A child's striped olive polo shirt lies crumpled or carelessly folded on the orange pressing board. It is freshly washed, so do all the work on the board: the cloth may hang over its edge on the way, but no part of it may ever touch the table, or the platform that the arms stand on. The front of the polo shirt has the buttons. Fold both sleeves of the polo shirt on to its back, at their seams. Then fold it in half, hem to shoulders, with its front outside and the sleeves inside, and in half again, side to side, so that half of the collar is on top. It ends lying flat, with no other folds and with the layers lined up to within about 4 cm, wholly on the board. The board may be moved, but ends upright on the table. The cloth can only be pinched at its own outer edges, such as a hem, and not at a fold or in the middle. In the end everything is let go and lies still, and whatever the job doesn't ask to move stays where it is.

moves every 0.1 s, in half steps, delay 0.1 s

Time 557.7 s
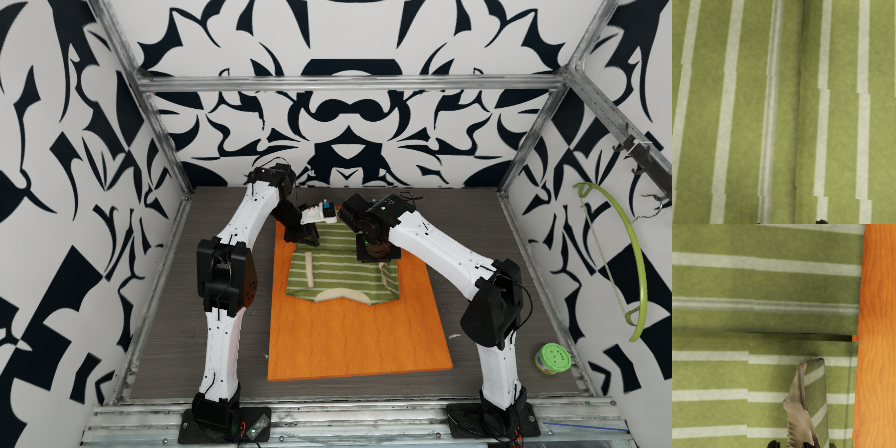C552 R530686370516594531599484496012 L489691385556583493499492400025

R504460516515502500490
R504460516515500500519
R504458514515500500519
R506462510513500499515
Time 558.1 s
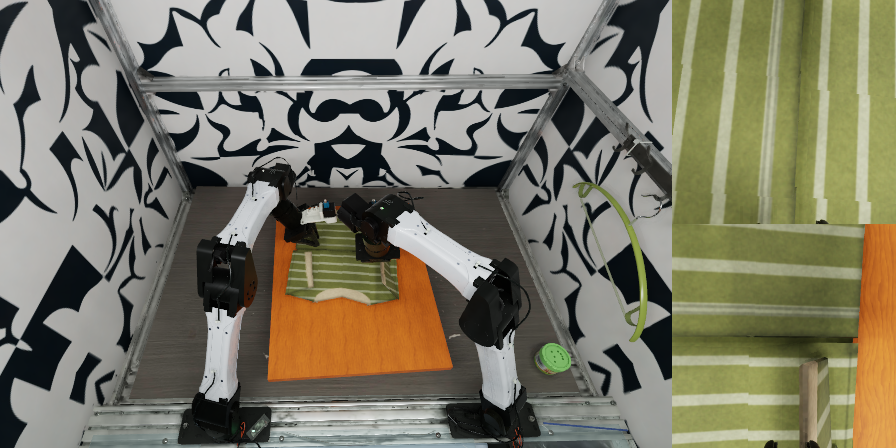C552 R529685372516593533599485495028 L489691385556583493499492400025

R507470506511500499500
R506478502506500500500
R507482498
R501488496
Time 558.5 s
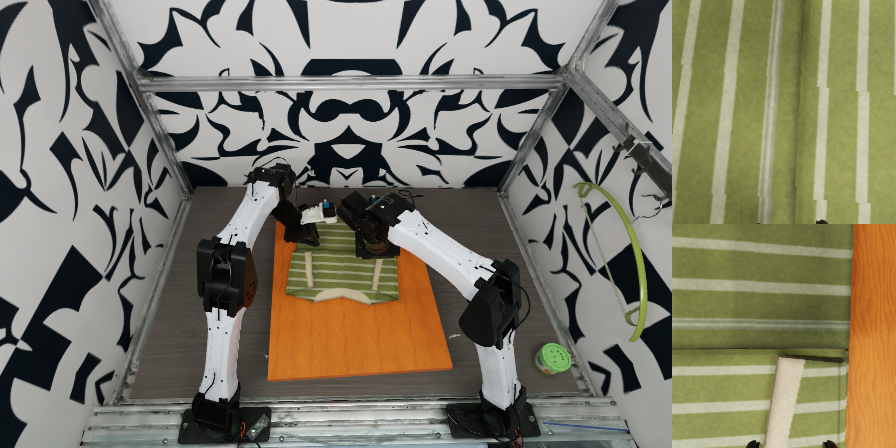C552 R529683373517591537598484495029 L489691385556583493499492400025

R495494496501498502500
R488504497
R490508497
R492510500
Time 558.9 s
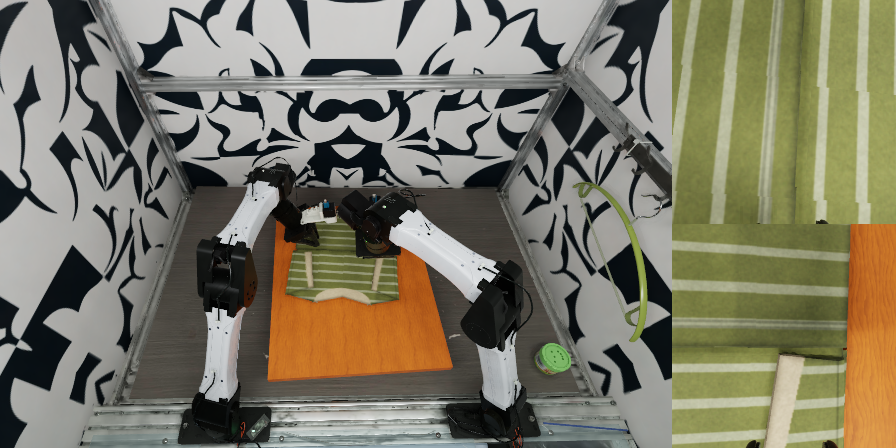C552 R529682372516591538599484495029 L489691385556583493499492400025

R496508501
R498508501
R498508501
R496508501
R498508501
R498508501
R498508501
R498508499
